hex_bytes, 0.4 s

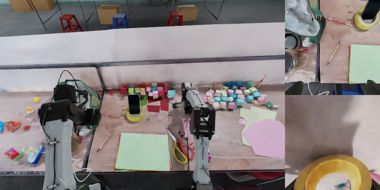R 328 826 600, 37 92 15, 7 -19 98, 83. L -263 545 347, 0 89 45, 100 -1 2, 92. Camera 860, -2 74 67, 100 2 0

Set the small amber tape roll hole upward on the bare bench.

81A83B62A7AF9048C22A9800800800800800800000
